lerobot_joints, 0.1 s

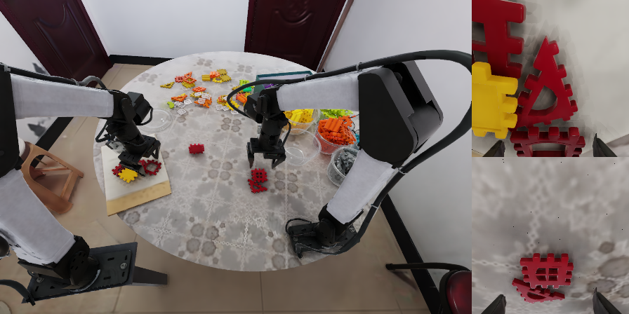R joints 25 102 65 -63 -6 32, 236 -178 50, -18 3 -98, -13 -99 -1, 70. L joints -19 107 66 -51 6 -81, 291 195 25, -6 -9 -99, 89 -45 -1, 69. Camera -79 -1 563, 56 -15 -81, -15 -99 8
{"right_j1.pos": 25.3, "right_j2.pos": 102.2, "right_j3.pos": 65.4, "right_j4.pos": -62.6, "right_j5.pos": -5.6, "right_j6.pos": 32.2, "right_grip.pos": 76, "left_j1.pos": -18.5, "left_j2.pos": 106.7, "left_j3.pos": 65.9, "left_j4.pos": -51.1, "left_j5.pos": 6.2, "left_j6.pos": -81.4, "left_grip.pos": 76}

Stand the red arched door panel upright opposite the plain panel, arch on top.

{"right_j1.pos": 25.3, "right_j2.pos": 102.2, "right_j3.pos": 65.4, "right_j4.pos": -62.6, "right_j5.pos": -5.6, "right_j6.pos": 32.2, "right_grip.pos": 76, "left_j1.pos": -18.3, "left_j2.pos": 106.7, "left_j3.pos": 65.8, "left_j4.pos": -51.0, "left_j5.pos": 6.2, "left_j6.pos": -81.2, "left_grip.pos": 70}
